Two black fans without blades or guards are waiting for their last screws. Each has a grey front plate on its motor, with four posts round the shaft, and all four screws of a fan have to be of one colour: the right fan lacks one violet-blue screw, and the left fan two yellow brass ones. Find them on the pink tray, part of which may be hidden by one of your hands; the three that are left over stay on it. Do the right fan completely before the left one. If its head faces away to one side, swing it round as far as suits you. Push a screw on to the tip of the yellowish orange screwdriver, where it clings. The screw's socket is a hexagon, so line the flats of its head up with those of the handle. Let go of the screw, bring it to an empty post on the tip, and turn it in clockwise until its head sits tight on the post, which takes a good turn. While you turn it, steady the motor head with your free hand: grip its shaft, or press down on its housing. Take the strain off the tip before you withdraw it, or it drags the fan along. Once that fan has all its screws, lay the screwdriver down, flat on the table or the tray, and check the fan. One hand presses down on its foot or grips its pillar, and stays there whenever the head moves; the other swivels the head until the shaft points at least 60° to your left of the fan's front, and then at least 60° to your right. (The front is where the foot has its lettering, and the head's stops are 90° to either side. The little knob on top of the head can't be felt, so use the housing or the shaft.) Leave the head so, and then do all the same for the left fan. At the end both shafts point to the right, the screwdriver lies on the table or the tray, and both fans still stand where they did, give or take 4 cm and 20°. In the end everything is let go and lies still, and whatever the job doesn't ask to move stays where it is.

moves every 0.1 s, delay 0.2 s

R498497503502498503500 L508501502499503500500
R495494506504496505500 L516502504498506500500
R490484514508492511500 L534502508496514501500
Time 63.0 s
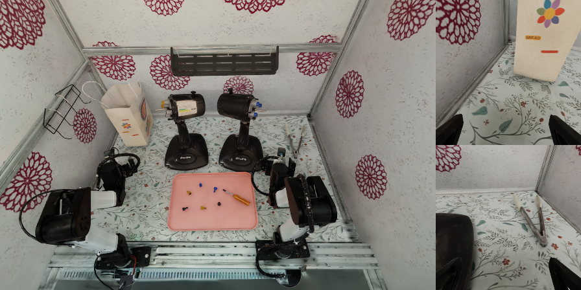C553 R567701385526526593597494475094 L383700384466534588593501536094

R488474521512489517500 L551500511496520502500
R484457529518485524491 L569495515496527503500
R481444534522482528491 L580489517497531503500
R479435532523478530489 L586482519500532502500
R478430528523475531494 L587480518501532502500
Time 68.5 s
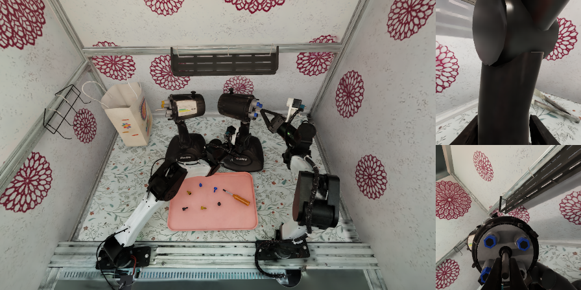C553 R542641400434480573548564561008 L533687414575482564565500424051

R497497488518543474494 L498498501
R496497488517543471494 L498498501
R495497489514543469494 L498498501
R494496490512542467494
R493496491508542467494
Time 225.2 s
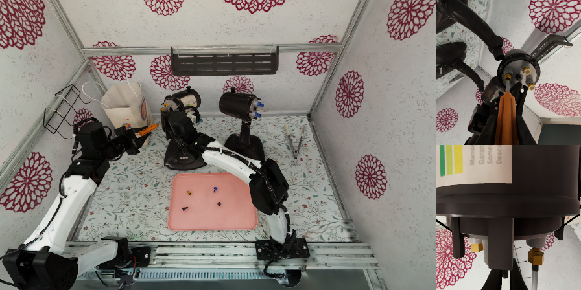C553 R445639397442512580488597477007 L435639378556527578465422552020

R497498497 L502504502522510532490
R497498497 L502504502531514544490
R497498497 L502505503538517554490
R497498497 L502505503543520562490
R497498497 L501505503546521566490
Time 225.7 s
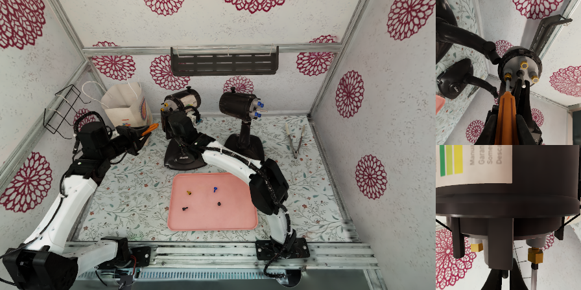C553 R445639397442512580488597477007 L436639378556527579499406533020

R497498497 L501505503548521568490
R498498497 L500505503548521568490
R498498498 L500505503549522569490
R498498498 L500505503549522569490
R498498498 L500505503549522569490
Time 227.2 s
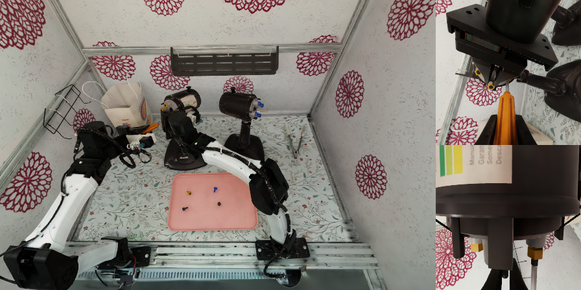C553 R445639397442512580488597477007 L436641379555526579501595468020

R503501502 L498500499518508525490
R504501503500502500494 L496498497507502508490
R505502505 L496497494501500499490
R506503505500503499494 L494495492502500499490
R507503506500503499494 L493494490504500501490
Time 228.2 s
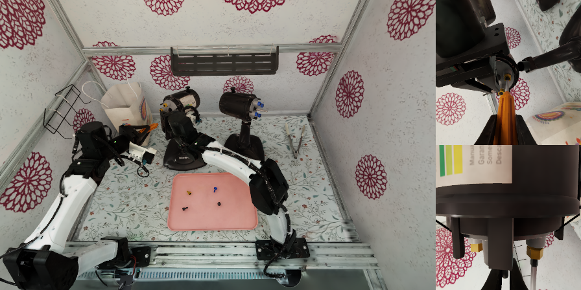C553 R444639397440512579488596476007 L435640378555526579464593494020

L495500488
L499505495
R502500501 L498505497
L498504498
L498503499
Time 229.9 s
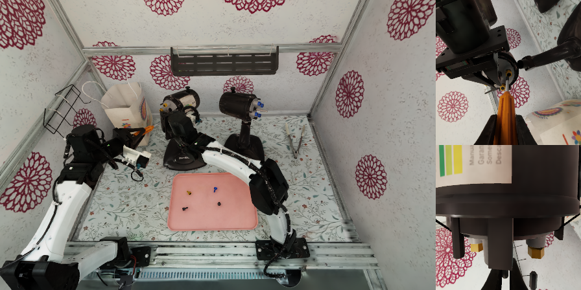C553 R444639397440512579488596476007 L432639374556526579464593495020

hold
L501500499488493482490
L501501497475486464490
L501500498465481449490
L500498500460479442490
L501499501458479438490
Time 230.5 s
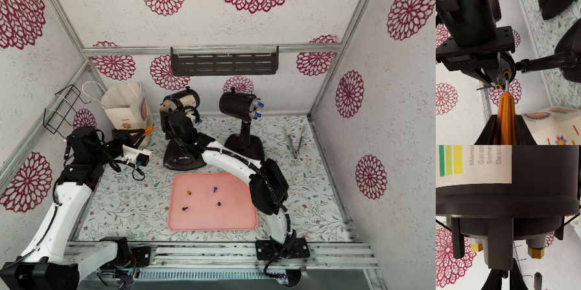C553 R444639397440512579488596476007 L432640373555526579483597480020

L501500502456479436490
L502500501456479435490
L502498501456478434490
L503498501456478434490
L503496502457478435490
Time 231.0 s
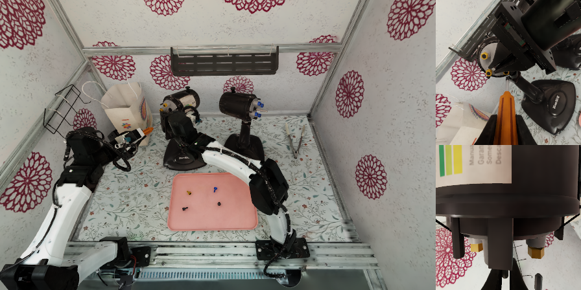C553 R444639397440512579488596476007 L432640372554527580557558442020

L503496504457478435490
L503496505458478435490
L504496506458478435490
L505496507458478435490
L504496508458478436490
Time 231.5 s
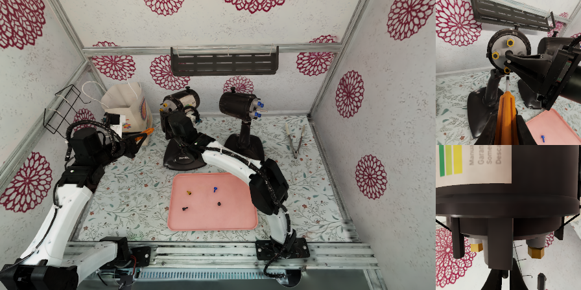C553 R444639397441512579488596476007 L433640372554528579583466455020

L504496509458478436490
L503496510471484454490
L504495510484490473490
L504493509495495487490
L504493509500497495490
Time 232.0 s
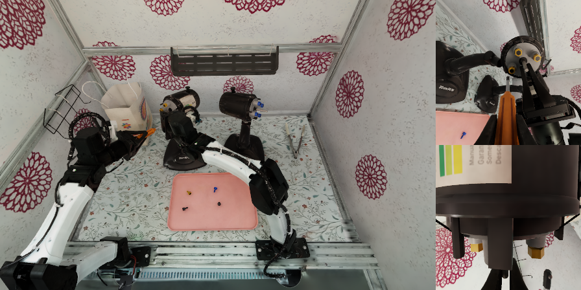C553 R444639397441512579488596476007 L434641373554529579539408506020

L503492508503498499490
L502493508504499501490
L502493507504499501490
L502493507505500502490
L502492507505500502490
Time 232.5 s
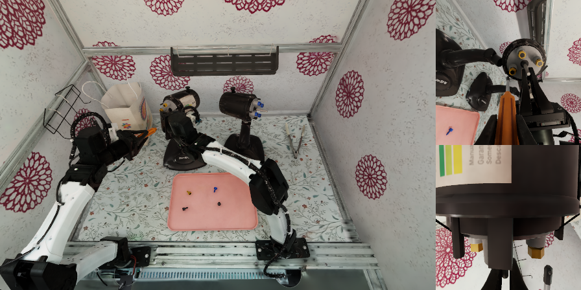C553 R444639397441512580488596476007 L435641374554529579531406513020

L502493506505500502490
L501493505504500502490
L501493503504500502490
L500494502503500502490
L500494501
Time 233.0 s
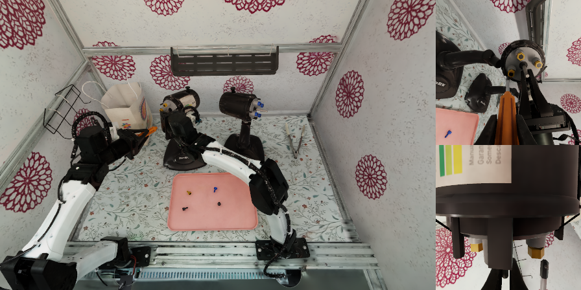C553 R444639397441512580488596477007 L435641375554528579531406512020

L500495500
L500495500
L500497500
hold
hold
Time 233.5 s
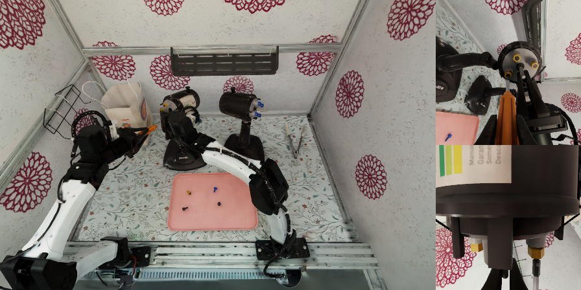C553 R444639397441512580488596477007 L435639376554526580532406509020

L500502499
L500502499
L500502499
hold
L500502499
L500502499
hold
L500503500
L501504501
L501504501
L500504502
L500504502
L500504501
L501503501
L501503501
L500503501
L500503501
L501502501
L501502501
L501502501
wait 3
L500502501
L500501501
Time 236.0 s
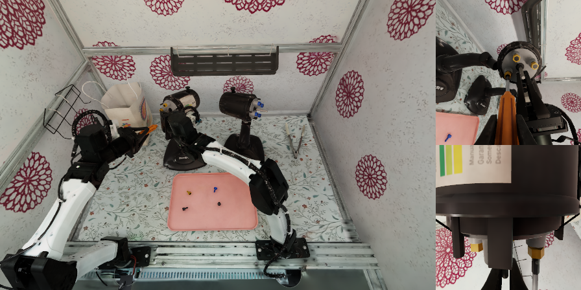C553 R444639397441512580488596477007 L435639376554527580532406509020

L500501502
hold
hold
L501500501
hold
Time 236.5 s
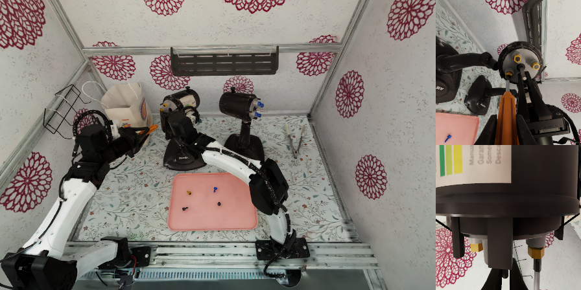C553 R444639397441512580488596477007 L435640377554527580532406510020

hold
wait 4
L501500502
L503499503
L503500502497500496490
L503501501494499492490
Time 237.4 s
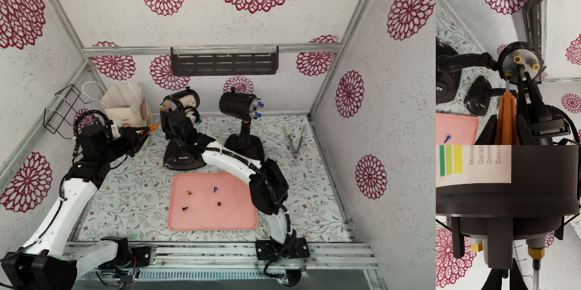C553 R444639397441512580488596477007 L436640377554526580532406509020

R498500498500499500494 L502502502488496484490
R497499497 L502502502483494477490
R501500501 L501502502490497488490
R505500505500502500494 L501502502499501501490
R504500505 L501501502515507524490
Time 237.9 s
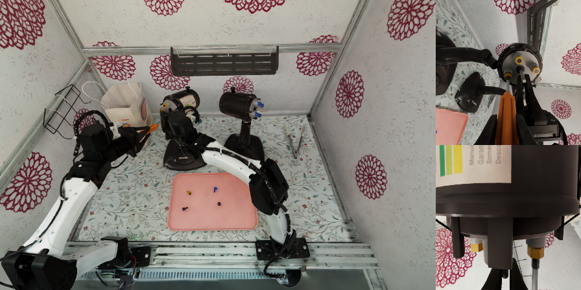C553 R444639397441512580488596477007 L436640377554526580519404519020

R503500503 L501500503528513541490
R502500503 L500501503536516554490
R502500503 L500501503541518561490
R502500503 L499502503543519564490
R502500503 L499502503545520566490
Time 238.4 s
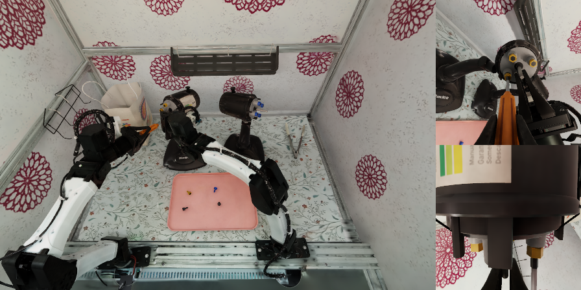C553 R444639397441512580488596477007 L436640377554526580555417489020

R502500502 L499502503545520567490
R502500502 L498501503546520567490
R502500502 L498501503546520567490
R502500502 L498501503546520567490
R501500502 L499501503546521567490
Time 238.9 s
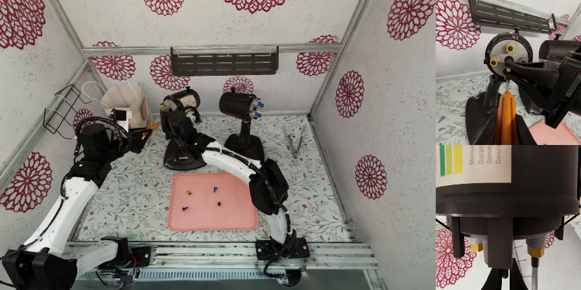C553 R444639397441512580488596477007 L436640377554526580584485448020

R501500502 L499501503546521567490
R501500502 L499500503542519561490
L499500502538518556490
L499500502531514546490
L499500502525512538490
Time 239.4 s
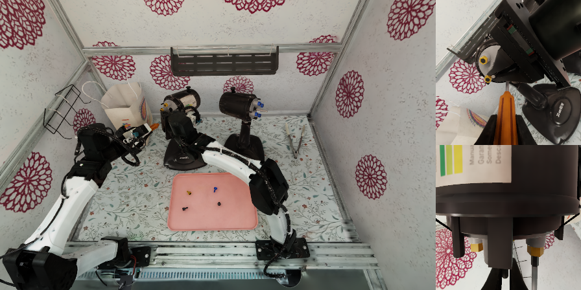C553 R445639397442512580488596477007 L436641378554525581547571447020

L499500501518509527490
L499500501513507520490
L499500501508505513490
L499500501505503508490
L499500501503502505490
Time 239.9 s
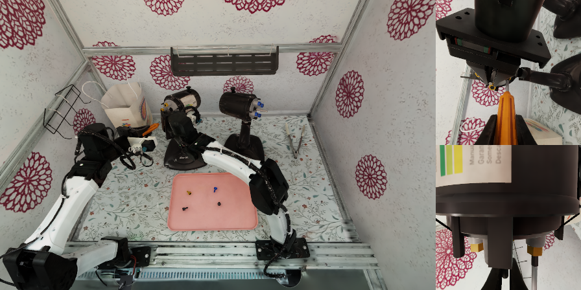C553 R445639397442512580488596477007 L436641378554525581510593465020

L499500501502502504490
L499500501502502504490
L499500501502502503490
hold
hold
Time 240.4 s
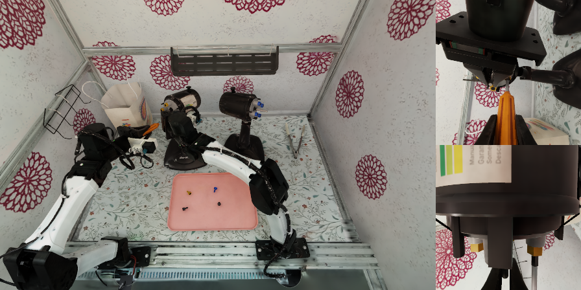C553 R445639397442512581488596477007 L436641378554525580505594468020

hold
hold
L500500501489496485490
L501500502478492470490
L501500501478493471490
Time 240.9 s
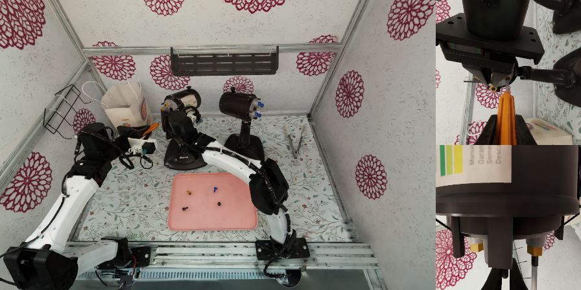C553 R445639397442512581488596477007 L436641379555524580503595469020

R498500499 L500500500483494478490
R498500498 L499500497489496486490
R498500498 L498500496492497490490
R498500498 L496499493494498493490
R498500498 L494499490496499496490
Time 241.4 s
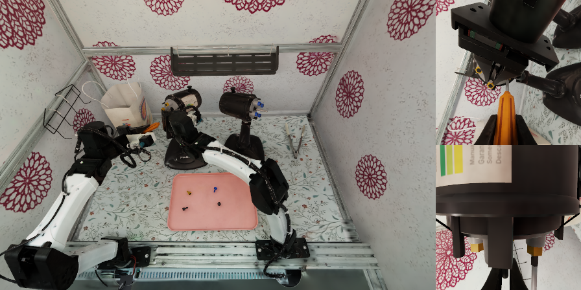C553 R446639398442512581488596477007 L436641379556525579523587457020

R498500498 L493498489496499496490
R498500498 L493497488497498496490
R498500498 L495496489497498496490
R498500498 L499495490498499496490
R498500499 L500495491498499496490
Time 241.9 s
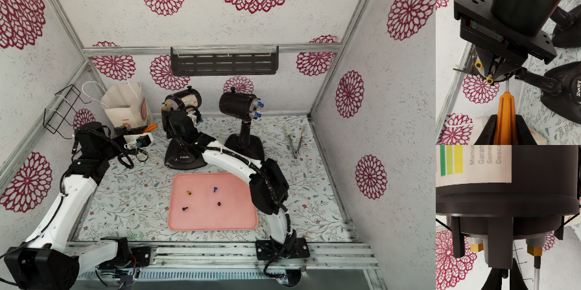C553 R446639398442512581488596477007 L434641378555526579524586455020

L500495492498499496490
L500495493499499495490
L500494493499499495490
L500494494499499496490
L500498496498500497490
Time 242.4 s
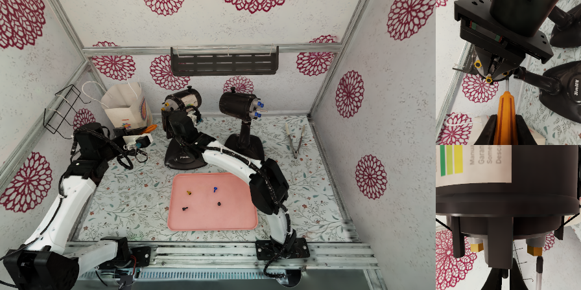C553 R446639398442512581488596477007 L434641377555527579524586455020

L500502499498500498490
L500503500
L500502501
L500503501
L500503501
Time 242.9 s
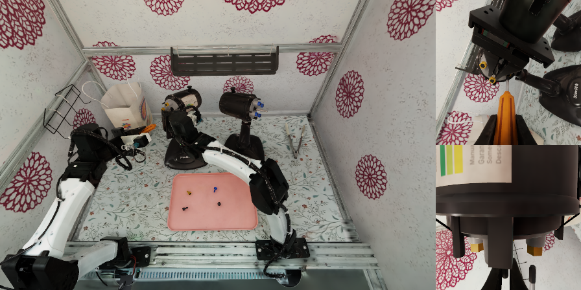C553 R446639398442512581488596477007 L434639376555525579527585454020

L500503501
L500502501
L500502501
L500502501
L500502501
R500500500501500500538 L500502501
R500500500501500500538 L500502501
R500500500501500500526 L500502501
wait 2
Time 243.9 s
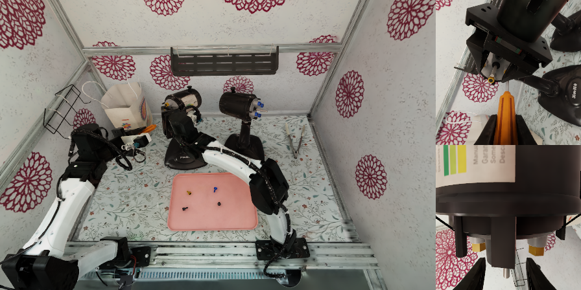C553 R446639398442511581487597477043 L434640376556526579527584453020

hold
R499501495 L500499498
R498500490 L499499496
R499499482 L497498493500500500490
R500498476499500499500 L495497489
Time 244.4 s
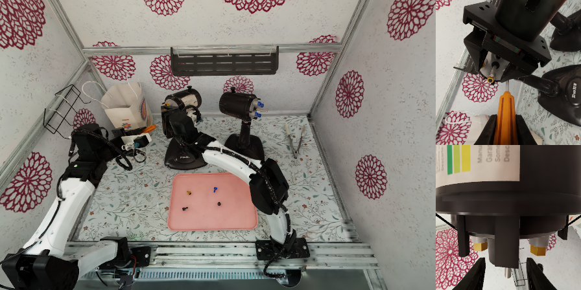C553 R445638398442511581487597478044 L434641376556526579527584453020

R504497472499499497500 L493494485500501499490
R507492469500498496500 L493490482
R512496468500496491500 L492488480
R515504469500495486500 L492490478501502500490
R521514469500493480500 L492494477497502498490
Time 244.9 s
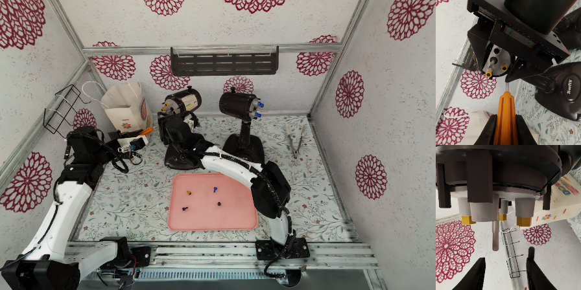C553 R443640390440513579490597477044 L431640373555527579528584453020

R524520467500490476500 L493497476494502496490
R525528462501486471500 L502498481489502492490
R525533459501484467500 L512498485485503488490
R523542459502480462500 L518497489482502485490
R521550460501478459500 L520496492481502484490
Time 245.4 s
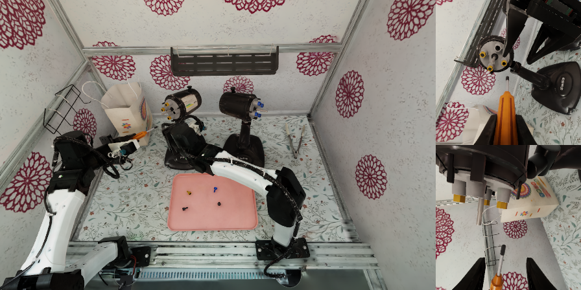C553 R451647378437529572520596479044 L427640366556529577532579447020

R517557465501476457500 L518497493483501486490
R515561468500475455500 L514496494486501488490
R514563470499473455496 L510494494491500491490
R512566474498472455500 L508492495494501494490
R511566476496471456500 L507491495497501496490
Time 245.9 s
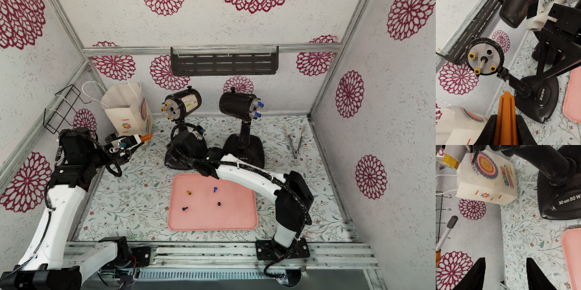C553 R455662369439554558562578492044 L432641366561534572542564435020

R513564475494470456500 L506491496499501497490
R517559473492469458500 L505491496
R522556471490468458500 L505492496
R526552470487467460500 L504492496
R528549469485467460500 L503493497
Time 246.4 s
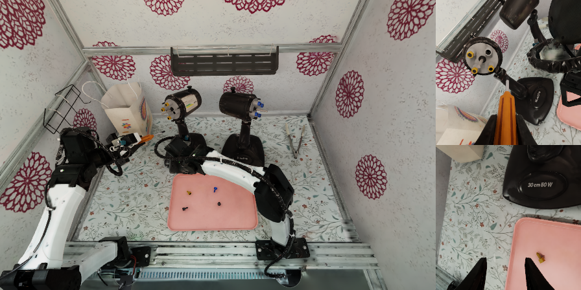C553 R456686363460585535591534521041 L433640365562534571544559433020

R529545468481466462500 L501496497
R530541468479466463500 L501498498
R530537470477467466500
R531534472476468468500
R528525476480475475500
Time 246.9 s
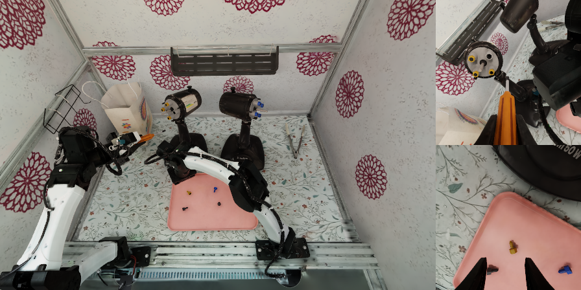C553 R458701359485598514585506552041 L434639365563533570544559432020

R526518479483481481500
R525507480487489486500
R521500482490494490500
R519499484492497491500
R518500485493499492500
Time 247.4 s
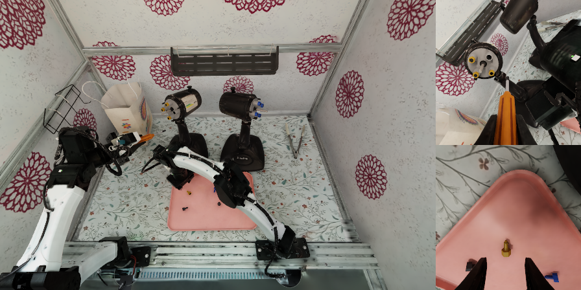C553 R459710356501600499569500573041 L434639364563533570544559433020

R517500486493500492500
R517500486494501492500
R515500487494501493500
R513500490495501494500
R510500493496501495500
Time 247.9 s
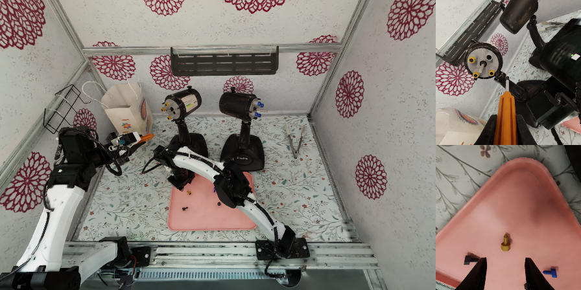C553 R461710355504600496567500574041 L434639364563533570544559433020

R507501495498501497500
R503501498
hold
hold
hold
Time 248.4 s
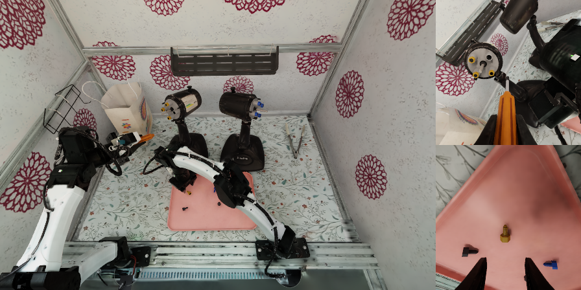C553 R463710353508599493567500574041 L434639364563533570544559433020

hold
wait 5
R496505501
R492512501502500503500
R494522500
R496529499501501502500
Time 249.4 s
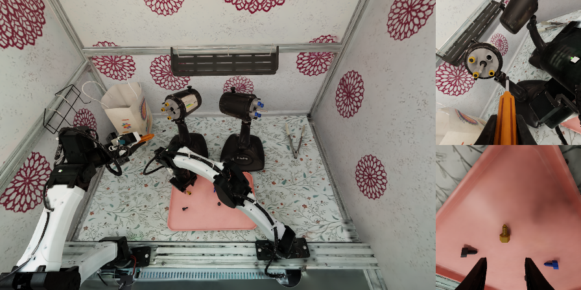C553 R463712352509599492568500574041 L434639364563533570544559433020

R494519500502501503491
R491509502503500504491
R492503502503500504491
R495501501502500503495
R496498500
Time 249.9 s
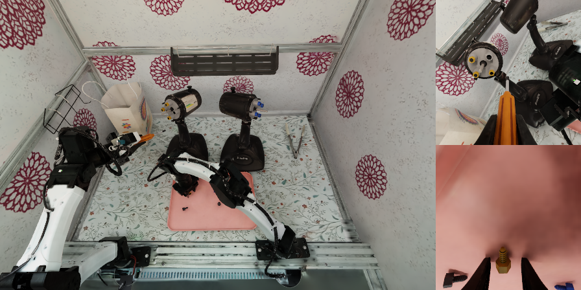C553 R465722351511599491569499573032 L434639364563533570544559433020

R496498500
R496498500
R496498500
R496498500
R496498500
R496498500
R496498500
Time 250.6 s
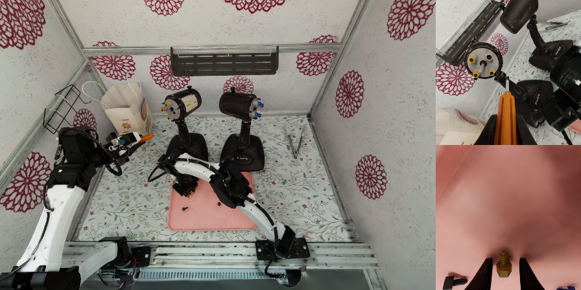C553 R465722351510599491569499572028 L434639364563533570544559433020

R497498501
R497498501
R497498500
R497498500
R498498500
R499498501
R500498501
R501498501
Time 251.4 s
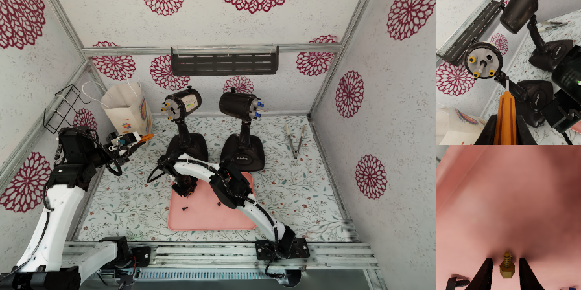C553 R463722351509599493568499573028 L434639364563533570544559433020

R501498501
R501498501
R501498501
R501498501
R501498500
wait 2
R503493499499500499500
R506487498498500497500
R505478501499498498509
R505473505500496498509
R505492504501496499505
R505511504501497499500
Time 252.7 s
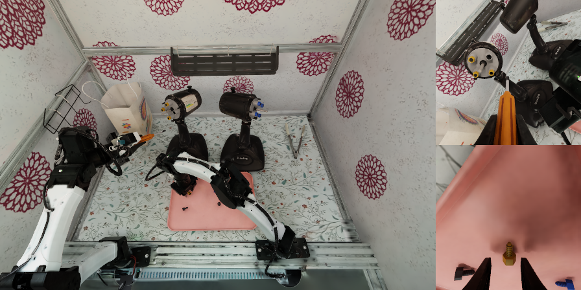C553 R463718351508599492568500573034 L434639364563533570544559433020

R508521501500498497495
R506520502500498498495
R504514503501498499493
R504512503
R504509503
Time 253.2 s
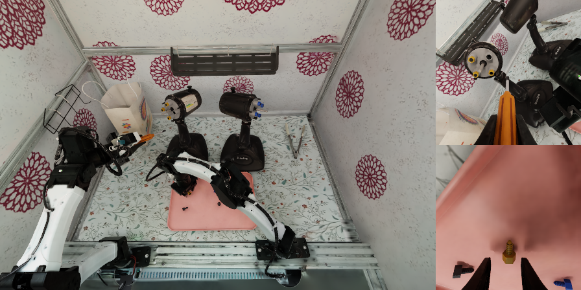C553 R463719351508599492566500575031 L434639364563533570544559433020

R504506503
R504504503
R505504502
R504503502
R505503502
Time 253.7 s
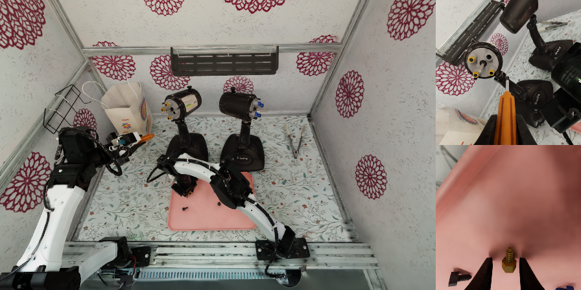C553 R463721351508599492566500575028 L434639364563533570544559433020

R504502503
R503501503
R502500503
R502499502
R501499502
